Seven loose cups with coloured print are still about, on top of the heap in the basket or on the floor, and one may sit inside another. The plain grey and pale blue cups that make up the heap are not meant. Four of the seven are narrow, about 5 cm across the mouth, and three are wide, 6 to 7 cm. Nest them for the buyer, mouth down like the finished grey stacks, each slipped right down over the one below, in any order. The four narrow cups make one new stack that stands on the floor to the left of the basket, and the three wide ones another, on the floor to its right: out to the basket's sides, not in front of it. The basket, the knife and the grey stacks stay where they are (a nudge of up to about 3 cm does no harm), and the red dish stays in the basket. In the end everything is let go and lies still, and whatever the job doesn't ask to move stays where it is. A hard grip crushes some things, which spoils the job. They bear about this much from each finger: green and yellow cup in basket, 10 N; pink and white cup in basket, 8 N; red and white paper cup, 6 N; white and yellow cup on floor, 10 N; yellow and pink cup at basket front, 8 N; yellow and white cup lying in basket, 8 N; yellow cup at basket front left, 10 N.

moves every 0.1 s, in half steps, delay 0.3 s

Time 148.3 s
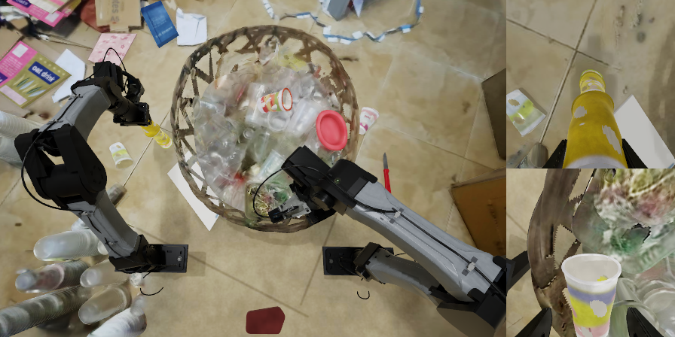C576 R534666268495600497459501591063 L407692345502599513600498498042

R494506500 L501496510
R494506500 L501496510
R494506500 L499496510
R496506500 L499496508
R496504500 L500496504
R496506500 L500498504
R496506500
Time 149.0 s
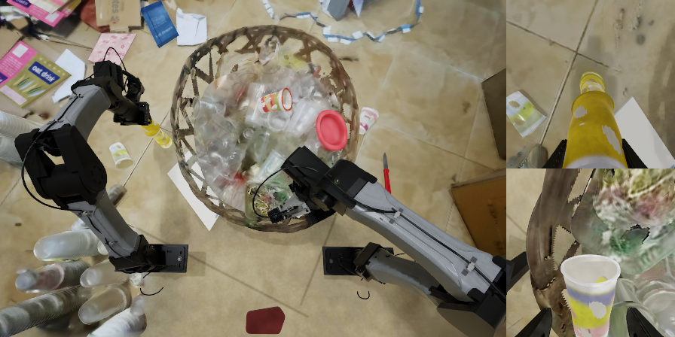C576 R534666268495600497459501591063 L407691345502599515600498498042

R496506500
R496504500
R496504500
R496504500
R496504500
R496504500
R498504502
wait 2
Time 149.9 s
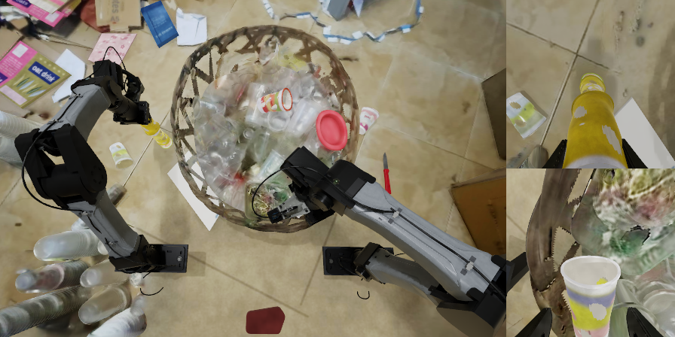C576 R533667268495600496459501591063 L407691346502599515600498498042

hold
L500506498
L502512496498500498500
L501514492
L501520490494500498500
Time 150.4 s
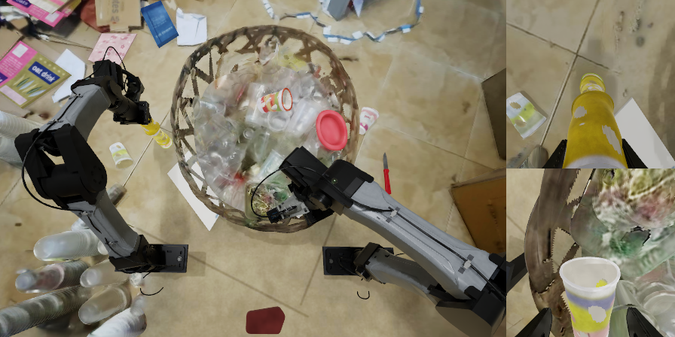C576 R533667268495600496459501591063 L407691346502599516600499498042

L501522488494500498500
L501520490494500498500
L501520488494500498500
L503520488494500498500
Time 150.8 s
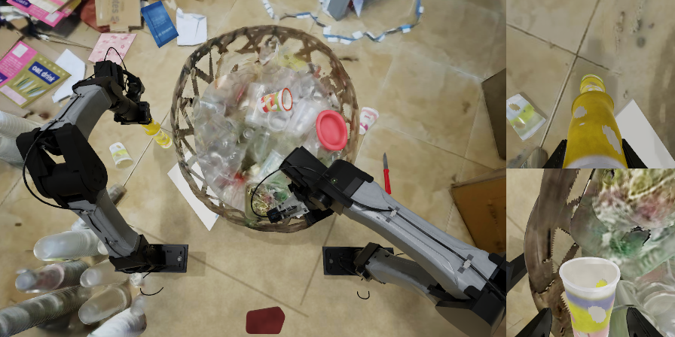C576 R533667268495600496459501591063 L407693346502599515600498498042

L503518488494500498500
L503520488494500498500
L503522488492500499500
L501520488494500498500
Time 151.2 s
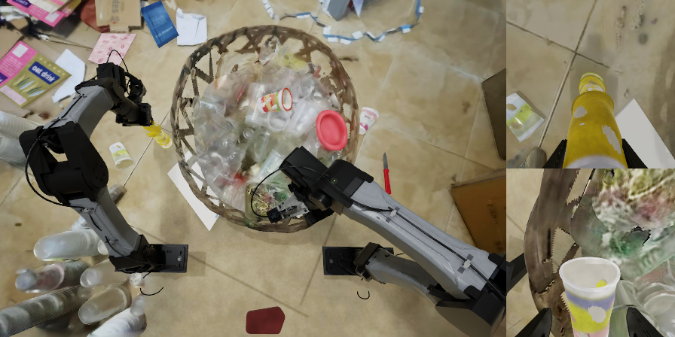C576 R533667268495600496459501591063 L407695346502599513600498498042

L501520488494500498500
L501518490494500498500
L501518490494500498500
L501520490
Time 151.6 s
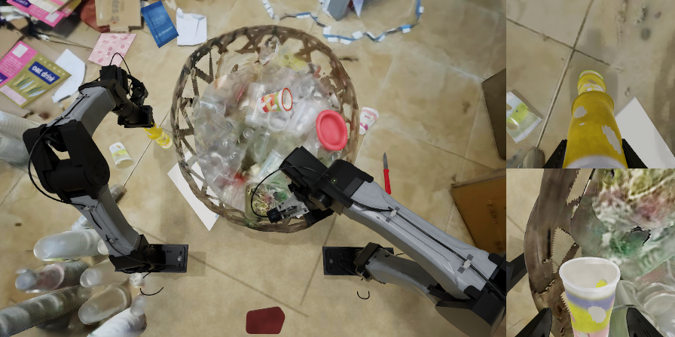C576 R533667268495600496459501591063 L407698345503599510600498498042

L501516492
L501514492
L501520488
L503526484
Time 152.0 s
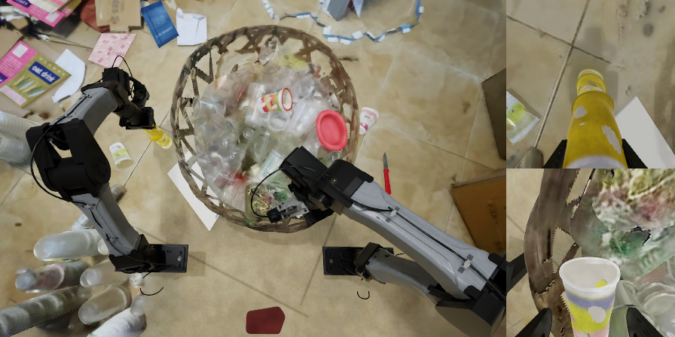C576 R533667268495600496459501591063 L407700345503600509600497498042

L503526480
L504530476494500498500
L504532474
L504530474494500498500
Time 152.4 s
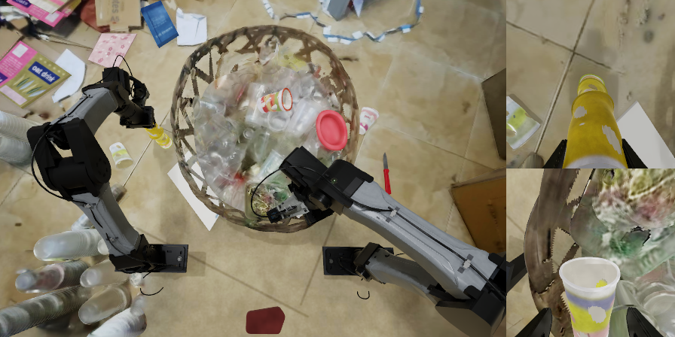C576 R533667268495600496459501591063 L407701346502599511600498498042

L504530474
L504532474494500498500
L504530474494500498500
L504532472494500498500
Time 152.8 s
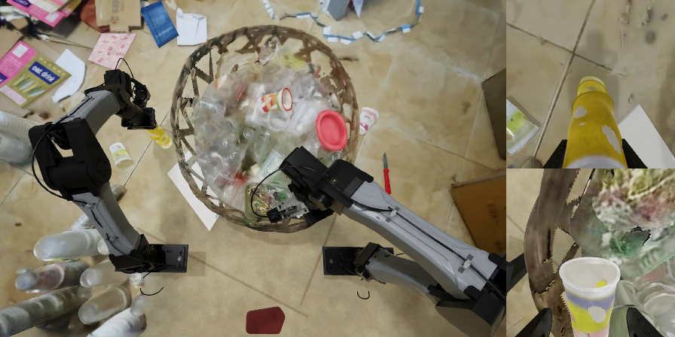C576 R533667268495600496459501591063 L407703346502599513600498498042

L504534472494500498500
L504530472494500498500
L504530472492500499500
L504532474492500499500
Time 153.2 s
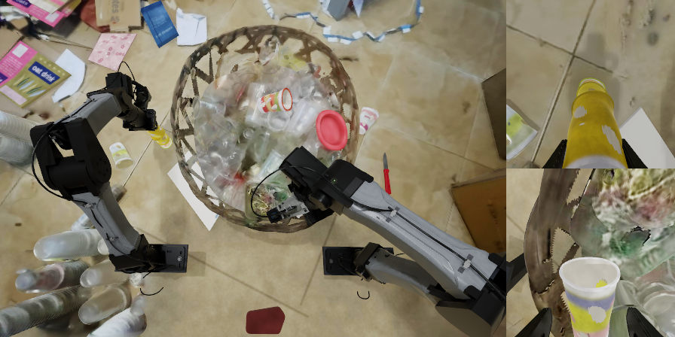C576 R533667268495600496459501591063 L407706346502599515600498498042

L504530474494500498500
L504532472492500499500
L504532472492500499500
L504530476492500499500
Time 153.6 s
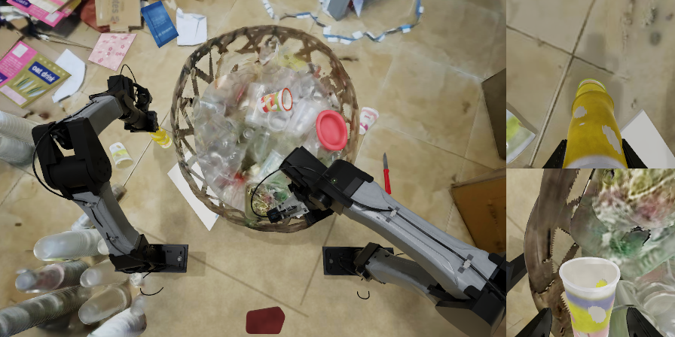C576 R533667268495600496459501591063 L407708346502599515600498498042

L504536472490500497500
L504542470490500497500
L500500500500500500500
L500500500
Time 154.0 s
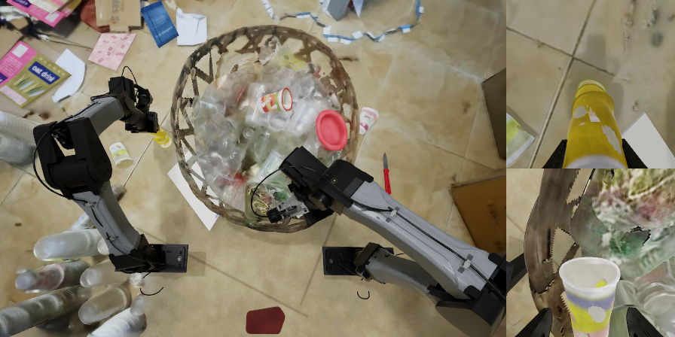C576 R533667268495600496459501591063 L407709346502599516600499498042

hold
L500502496
L502502494
L502502494
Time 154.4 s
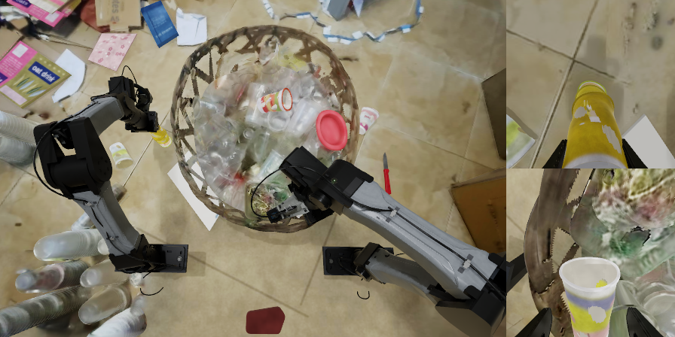C576 R533667268495600496459501591063 L407709347501598517600499498042

L502502494
L500502494
R498504500 L502502494
R498510500 L502502494
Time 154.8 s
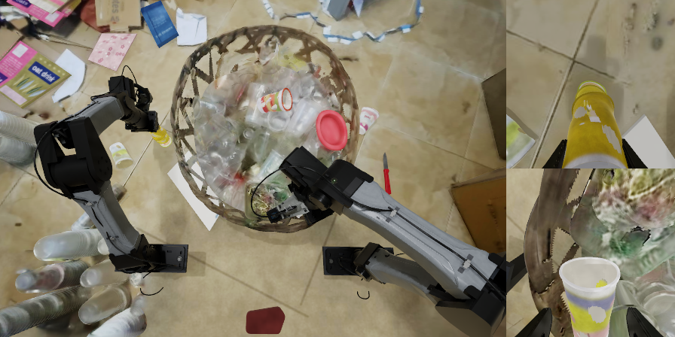C576 R533667268495600496459501591063 L407709347501599517600499498042

R500512498 L500502494
R504518496 L502502494
R506524494 L502502494
R507524491 L502502494
R507524489 L502502494
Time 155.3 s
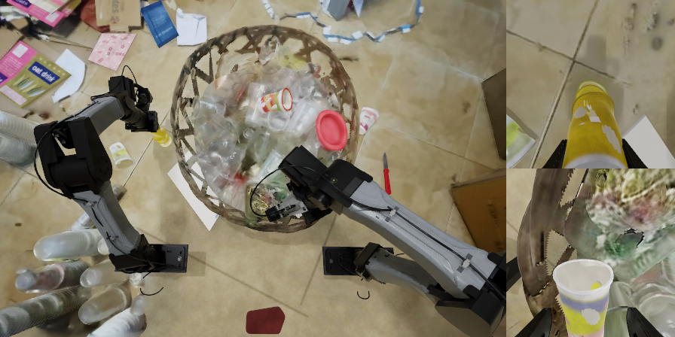C576 R532668269494600498459499591063 L407709347501599517600499498042

R507524491 L500502494
R507522491 L502502494
R507522489 L502502494
R505524490 L500502494
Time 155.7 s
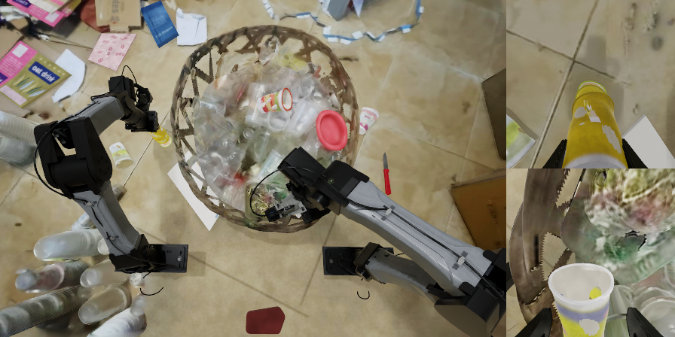C576 R532671269494600498459499591063 L407709347501599517600499498042

R507522489 L502502494
R507524489 L502502494
R503524492 L500502494
R503522492 L500502494
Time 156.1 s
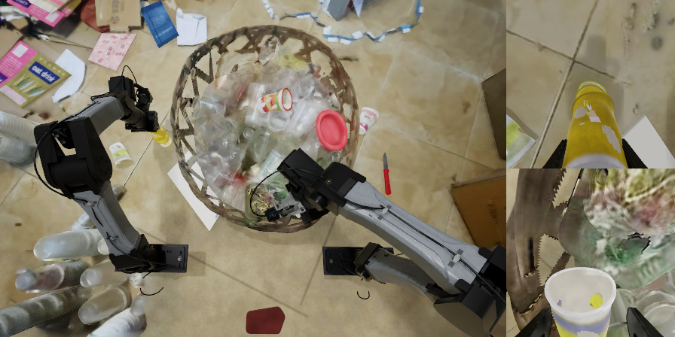C576 R532673269494600498459500591063 L407709347501599517600499498042

R503518492 L502502494
R503512492 L502502494
R503510492 L500502494
R502508494 L502502494
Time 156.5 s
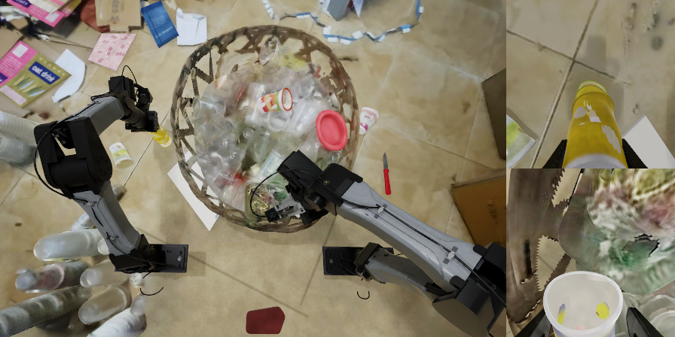C576 R532675269495600497459500591063 L407709347501599517600499498042

R502508494 L500502494
R502508494 L500502494
R502508494 L502502494
R502508494 L500502494
R504508494 L500502494
R504504494 L502502494
R504502494 L502502494
R502502496 L500502494
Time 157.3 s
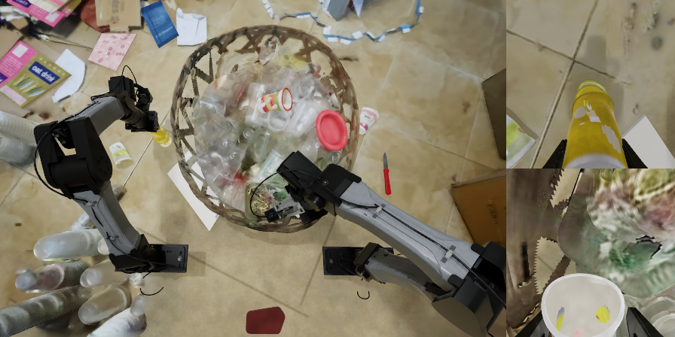C576 R532676269495600497459500591063 L407709347501599517600499498042

R502502496 L500502494
R504502496 L500502494
R504500496 L502502494
R504500496 L502502494
R504500496 L500502494
R504500496 L502502496
R504500496 L500502494
R502500496 L500502494
R502500496 L500502496
R502500496 L502502496
R502500496 L502502496
R504500496 L500502496
R502500498 L500502496
R502500498500500500493 L500502496500500500535
R502500498500500500493 L502502496500500500535
L502502494500500500517
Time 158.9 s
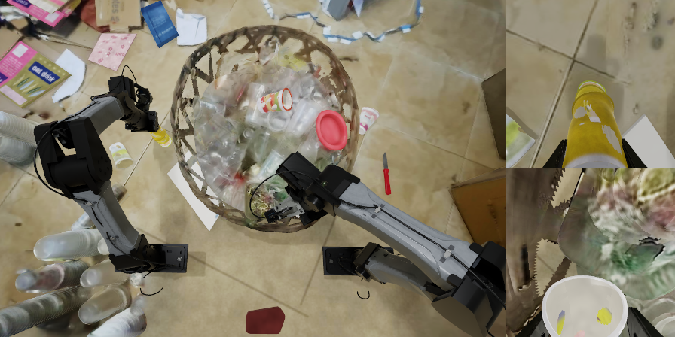C576 R532676269495600497459501591063 L407709347502599517600499498042

L502502494
L502502494
L502502494
R500498500500500500493 L502502494
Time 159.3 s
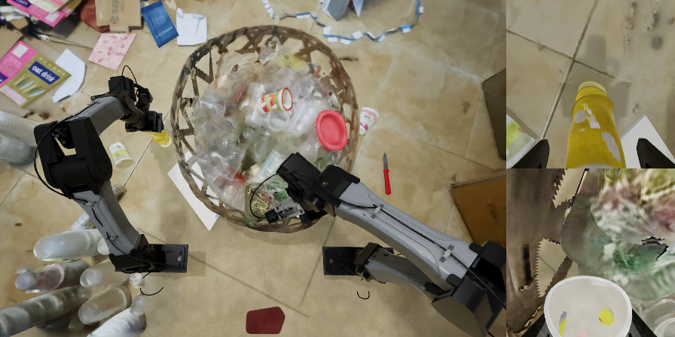C576 R533676268495600497459501591056 L407709347502599517600499498077

R500498500500500500493 L502502494
L502502494
L500500496
L500500496
